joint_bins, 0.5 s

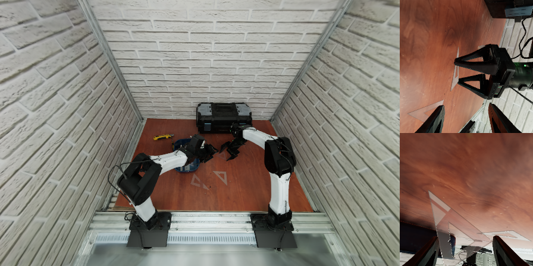R joints 17 126 95 -62 -31 65, 362 -106 46, -21 48 -85, -78 -61 -15, 62. L joints -36 102 58 4 26 -70, 337 -26 115, 30 -75 -58, 23 -53 81, 56. Camera -48 65 799, 63 0 -78, 0 -100 1

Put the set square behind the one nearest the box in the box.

128 128 128 128 128 128 163 121 149 140 139 123 124 161
